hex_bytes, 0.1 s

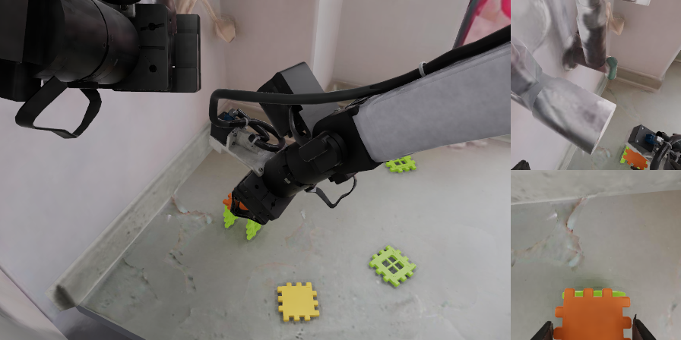R -22 423 372, -52 79 33, 53 0 85, 54. L -118 180 346, 4 55 84, 100 1 -6, 92. Camera 494, -2 70 71, 100 2 0

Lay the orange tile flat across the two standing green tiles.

8008008008008008003C5800800800800800800000
